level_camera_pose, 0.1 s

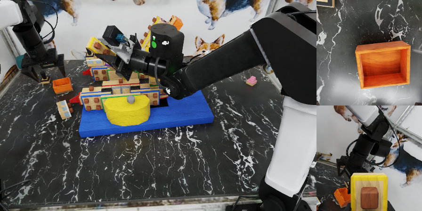R -147 250 496, -93 -7 37, 34 -59 74, 31. L -394 416 625, 1 99 17, 96 -6 28, 88. Camera 505, 0 67 74, 100 0 0
R463562374407493537534441574031 L402604406501599517596494528088

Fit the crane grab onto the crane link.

R463563374407494536532442575000 L401606409495598517596500526089
